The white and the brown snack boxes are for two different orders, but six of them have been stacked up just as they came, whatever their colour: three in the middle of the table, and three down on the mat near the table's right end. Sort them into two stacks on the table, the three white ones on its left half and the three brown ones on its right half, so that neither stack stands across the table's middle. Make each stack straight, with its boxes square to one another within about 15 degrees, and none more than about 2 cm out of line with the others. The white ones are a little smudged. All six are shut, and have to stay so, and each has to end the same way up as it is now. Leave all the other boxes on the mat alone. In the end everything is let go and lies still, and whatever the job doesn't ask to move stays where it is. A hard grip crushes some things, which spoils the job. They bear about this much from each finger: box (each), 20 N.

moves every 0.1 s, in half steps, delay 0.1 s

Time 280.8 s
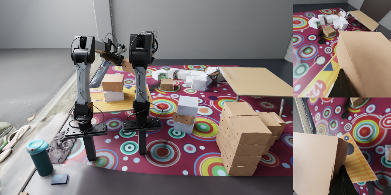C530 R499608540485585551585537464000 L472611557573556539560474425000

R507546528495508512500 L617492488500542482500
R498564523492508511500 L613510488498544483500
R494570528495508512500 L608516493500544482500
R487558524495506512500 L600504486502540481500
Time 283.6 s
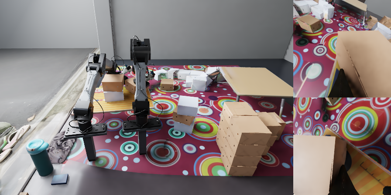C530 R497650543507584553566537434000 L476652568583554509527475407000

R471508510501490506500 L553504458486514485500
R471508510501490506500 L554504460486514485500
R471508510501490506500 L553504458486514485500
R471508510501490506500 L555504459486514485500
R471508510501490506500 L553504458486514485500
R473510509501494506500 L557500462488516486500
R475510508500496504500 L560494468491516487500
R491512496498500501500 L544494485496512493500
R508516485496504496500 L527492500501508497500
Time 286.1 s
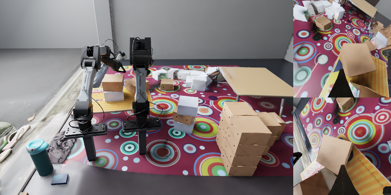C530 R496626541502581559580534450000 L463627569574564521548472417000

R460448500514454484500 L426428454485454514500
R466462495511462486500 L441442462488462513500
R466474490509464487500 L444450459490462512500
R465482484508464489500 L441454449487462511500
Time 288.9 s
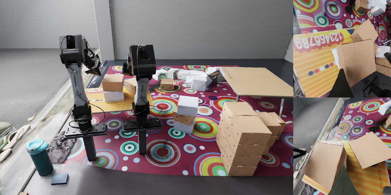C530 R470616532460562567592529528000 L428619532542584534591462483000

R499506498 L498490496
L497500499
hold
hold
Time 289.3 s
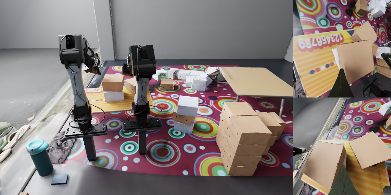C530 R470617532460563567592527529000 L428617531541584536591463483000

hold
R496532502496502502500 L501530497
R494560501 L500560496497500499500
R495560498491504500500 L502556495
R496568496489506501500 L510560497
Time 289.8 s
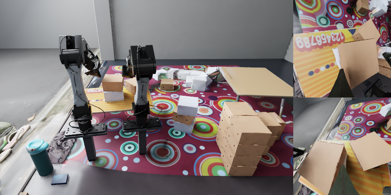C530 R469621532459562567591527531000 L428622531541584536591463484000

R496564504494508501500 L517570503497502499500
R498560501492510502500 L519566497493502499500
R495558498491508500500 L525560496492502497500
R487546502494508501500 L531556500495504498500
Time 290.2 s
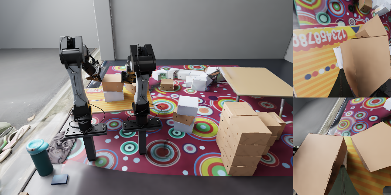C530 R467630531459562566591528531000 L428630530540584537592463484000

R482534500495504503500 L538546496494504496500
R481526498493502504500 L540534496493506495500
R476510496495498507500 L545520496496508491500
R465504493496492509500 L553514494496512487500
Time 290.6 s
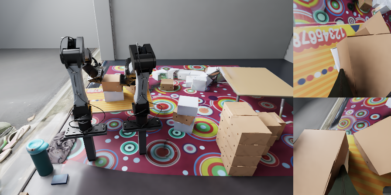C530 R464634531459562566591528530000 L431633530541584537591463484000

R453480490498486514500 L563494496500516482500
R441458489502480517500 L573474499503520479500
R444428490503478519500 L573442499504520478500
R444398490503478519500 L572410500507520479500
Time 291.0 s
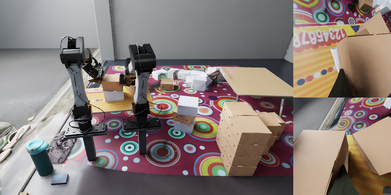C530 R464634531461563567592527528000 L432633530540584536591462485000

R443398497508478521500 L570412510512520479500
R441412503511478521500 L568428515516520479500
R443442497506478521500 L571456507510520479500
R443454493503478519500 L570468501507520479500
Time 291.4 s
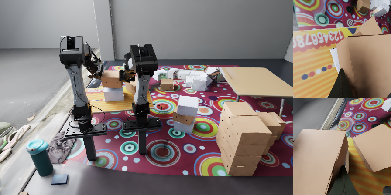C530 R464627531461563567592527528000 L432626531540584537592463485000

R443456493503478519500 L570468501507520479500
R443454493504476521500 L570468501506520477500
R443454493504476521500 L570468501506522477500
R443456493503476519500 L570468501506520477500
R449458505501468520500 L578464513505516479500
R458460519497458521500 L588458523504512478500
R470448538497452521500 L603450536504506478500
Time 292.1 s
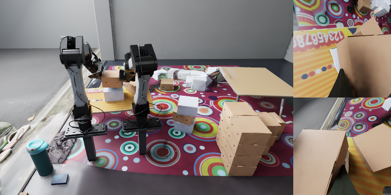C530 R465627532460564566592528528000 L433625531539584537592463486000

R475438544502446521500 L611448543502500477500
R481428547509442522500 L618460544498492479500
R486428547512440523500 L623470546496490478500
R489436541512440523500 L626478538494488479500
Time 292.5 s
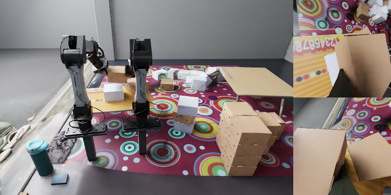C530 R472623542453566559588531536000 L440619537536583542593464492000

R488438539514442524500 L627478535495488480500
R489442537517444525500 L626482533497486481500
R491446536518446527500 L627486530497486481500
R491458531515448526500 L625496527497488481500
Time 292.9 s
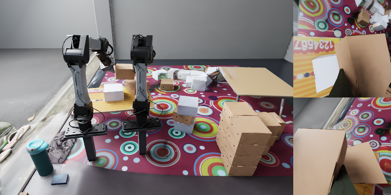C530 R482621550445566551582533546000 L451617542531584545593463505000

R493464530517450525500 L625500527498488483500
R493470530517452525500 L623506523498488483500
R495476530517454525500 L623508523501488484500
R494484528517458525500 L621512522503486483500
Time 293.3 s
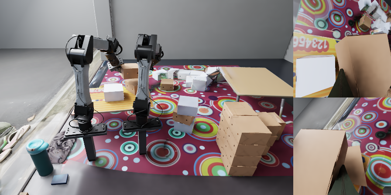C530 R491622557438565543575534557000 L461619544524584548591464518000

R496492527517460525500 L621514522504486485500
R493502526516462523500 L614524519502486486500
R490508525513464522500 L607528518502488486500
R479504517513470521500 L592522514504492485500
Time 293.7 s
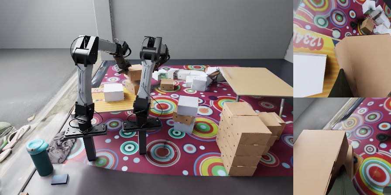C530 R499626561432564536567534566000 L470624546517585550589465529000

R470504511513476521500 L578520513504496485500
R463504503508480521500 L567518509504500487500
R463510498503484519500 L563526504503504487500
R462514496498486519500 L561532501499506489500
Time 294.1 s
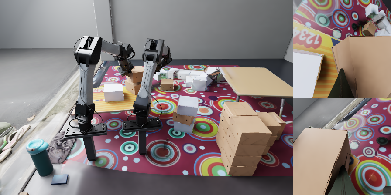C530 R501629563429562533561531573000 L473627547513584552586464537000

R463514494496488520500 L561532496499508489500
R464510496496490520500 L561530496499508489500
R464508496496490520500 L561528496499510489500
R466514495494490519500 L561530496499510489500
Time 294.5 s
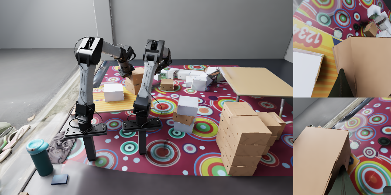C530 R501632563428562532559530575000 L473630547511584552585464539000

R466518495494492519500 L558532496497510490500
R466516495491492518500 L560528495497512490500
R467516492490494516500 L561522496499512489500
R468516494490494516500 L561520496499514489500
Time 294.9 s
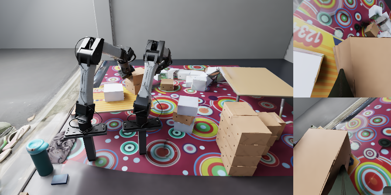C530 R501632564426560532557530576000 L473632547510585552584465541000

R468516494489494514500 L561520496499514489500
R468516494489494514500 L561518496499514489500
R468516494489494514500 L561518496499514489500
R468516494489494514500 L561518496499514489500
R470516493489494514500 L561518496499514489500
R470506497493492513500 L561516496500510491500
R469496504496490509500 L560514495501508493500
R486496512497492504500 L541510493502504495500
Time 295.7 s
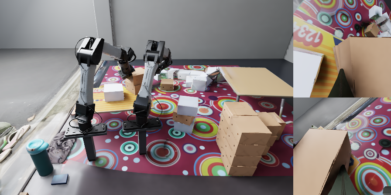C530 R501632564426560531556530577000 L473632547510585553584464542000

R502496517500496500500 L521506492502502499500
R513498521502498499500 L499502489501500502500
R526498525503500496500 L481496485502500504500
R530478525 L483458488505502502500
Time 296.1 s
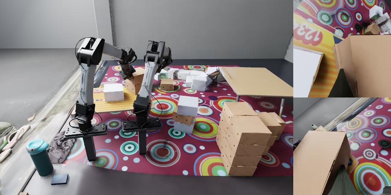C530 R501631565426561529555529578000 L474633545509585552583465543000

R531460522 L489418496509502500500
R526442521 L493400504511504499500
R525436519 L497392513513504496500
R519438502504506500500 L495412507512506496500
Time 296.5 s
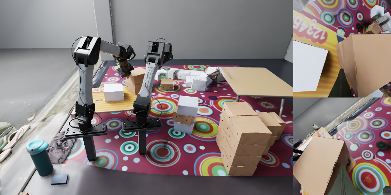C530 R503622568426562528554529579000 L471626542508586551584466543000

R510442488503512501500 L492434502508508498500
R500448473502514504500 L485454492504512500500
R492438466504516503500 L481462485503514501500
R486436462506516504500 L478458482503516501500
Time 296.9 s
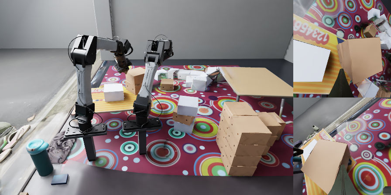C530 R502617566427562531556528578000 L468618540510585551584465541000

R479446462503516505500 L475462477503516501500
R474458462499518507500 L472472476503518501500
R471464461497518508500 L470480475501518502500
R466470459497518508500 L466486472499520503500
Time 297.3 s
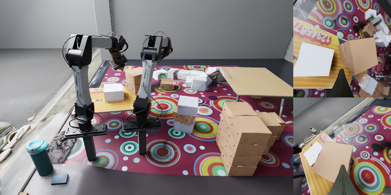C530 R500611560430560539562523575000 L463612537513584552586464537000

R466474459496518506500 L466488472499520503500
R465478457496520506500 L464490473501520502500
R463482458496520506500 L462492474501520502500
R461488457496520506500 L460496473500522500500
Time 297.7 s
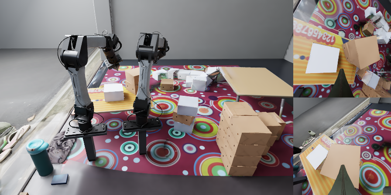C530 R494608554433558546567521571000 L455610533515585551588465532000

R459490458495522507500 L460500473500522500500
R459496458495522507500 L461504470500524500500
R461500457496524509500 L462508470500526500500
R461508457496524509500 L462512472501526502500
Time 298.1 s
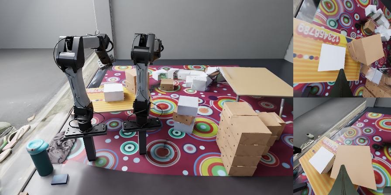C530 R486607547436556553571519567000 L446610529518585550589465528000

R462514456493524508500 L463516471501526502500
R465524457493524508500 L467522474502526499500
R469530460493524508500 L468526476502526499500
R473540464493524508500 L473534482502526499500
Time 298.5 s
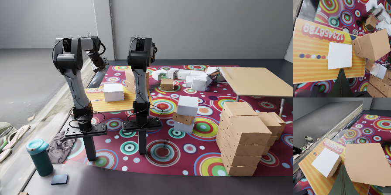C530 R478610539439553559576518563000 L437613524522585547591465522000

R476548470495524507500 L478540487504526498500
R483556475494526505500 L483548493504526498500
R487560479494526505500 L485552496504526498500
R494560487496526504500 L491552504504524498500
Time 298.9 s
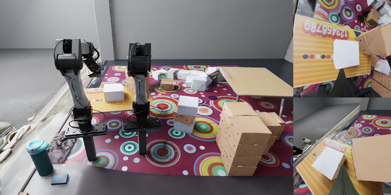C530 R472617534442550564580518558000 L431620522526585545592464515000

R498558492495524503500 L493552508502524499500
R505542497493520504500 L501544506499520498500
R505534502495518503500 L502544508499518498500
R504532504496516502500 L502540513501516497500
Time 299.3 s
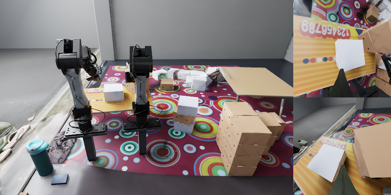C530 R470626532447549569584518552000 L429625522529585545593464507000

R501538502496516502500 L501542511498514496500
R505536502492514502500 L503536505496512497500
R508532503492514502500 L504532507499510498500
R507526505495512503500 L503530510499510498500
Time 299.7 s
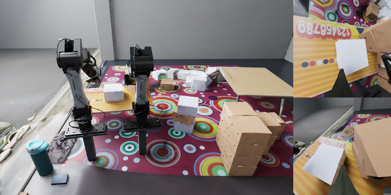C530 R469629531450548572586517549000 L428629523531584544593464504000

R504528504496512502500 L502532508496510497500
R504530503495510503500 L502534508496510497500
R505530502494510501500 L503530510499510498500
R506526504494510501500 L504526509499510498500
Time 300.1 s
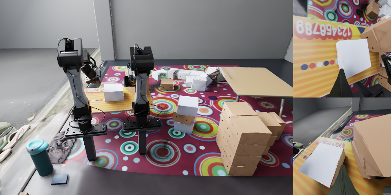C530 R469632532451547574587516547000 L428632525532584543593464502000

R506518504494510501500 L506524504498508496500
R506512504495508503500 L506520504498506496500
R506510504495508503500 L505518502499506498500
R506510504495506503500 L505518502499506498500
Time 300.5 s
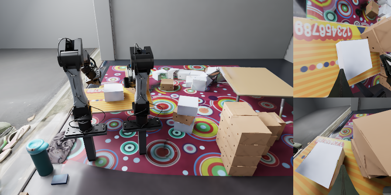C530 R469634532453548574588516545000 L428633525533584543593464500000

R506510504495506503500 L505518502499506498500
R504506503 L504516500
R504502503 L503510501
hold
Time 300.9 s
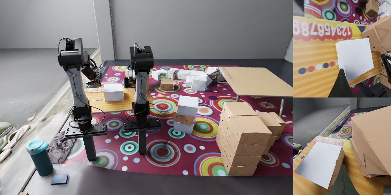C530 R470635532454549574588518543000 L428635525534584542593463499000

hold
hold
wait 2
R490516507 L491518504497498499500
R482532513499498498500 L481536507
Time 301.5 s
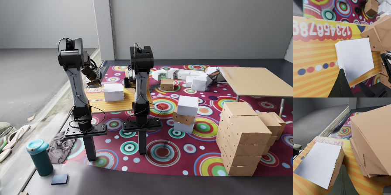C530 R470635532454548575589518543000 L428635526534584542593463498000

R479554508 L488552504496496500500
R484560499 L502556499
R487560496 L513554498496498500500
R489560492 L516554496493496499500
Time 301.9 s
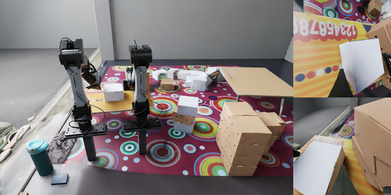C530 R467641535453548574588518544000 L426643527534584543593463499000

R486560489 L519554497494496501500
R481556489 L523552497495498503500
R477542489496498500500 L526536498496498500500
R474526488496496502500 L530522496
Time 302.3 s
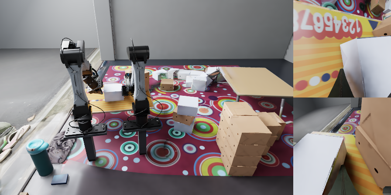C530 R464650534453548574588518544000 L428651527534584542593462499000

R474510488497494504500 L531506500498500496500
R470504486497492504500 L533500499497502495500
R454500476496480506500 L551494495498510487500
R437496467496470511500 L569488495499516480500
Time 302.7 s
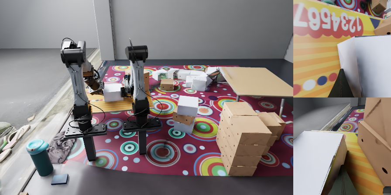C530 R463652534454548575589517543000 L430653527534584542593463501000

R436470471499468512500 L568456502506516481500
R436446474502468513500 L566424512511518481500
R434424479503468514500 L566406512511518481500
R430404490511468517500 L564388521515518481500
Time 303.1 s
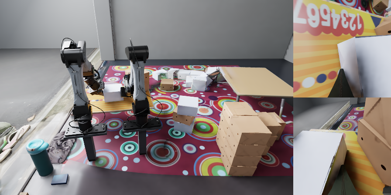C530 R463651532455551573589518542000 L430652526534585540593463502000

R430414495513468518500 L563400527520516481500
R429434493511468517500 L564420524520516481500
R432456485505466515500 L564440515514518479500
R432460485505466515500 L564446513513518480500
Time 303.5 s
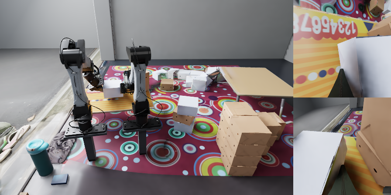C530 R463645533455549575589517542000 L430646527533585542593463501000

R431460483505466515500 L564446513513518480500
R431460483505466515500 L564446513513516480500
R431460483505466515500 L564444513513516480500
R431460483505466515500 L564446513513518480500
R408462481501454515500 L537438515513510480500
R383464480498442514500 L511430517513502480500
R356458485500430518500 L486424521515492481500
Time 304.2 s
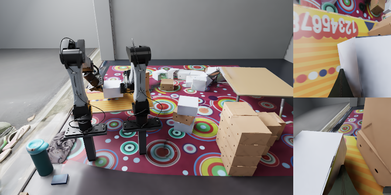C530 R461645534454550573588518543000 L429646527533585541593463503000

R344458488503426519500 L475422521518488482500
R352462482502430517500 L482426522518490482500
R353472475501430515500 L484446517513488482500
R352478471501428515500 L483464515511486481500
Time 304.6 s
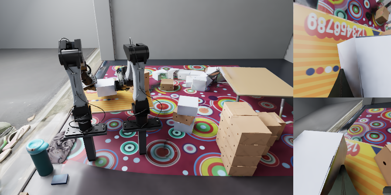C530 R448643538441549564579520558000 L417643526527585546592463515000

R352482469499428516500 L484474513511486481500
R359492463499430516500 L488488513509488482500
R369500458498432514500 L496502511509490482500
R380508453498436514500 L504512509506492481500
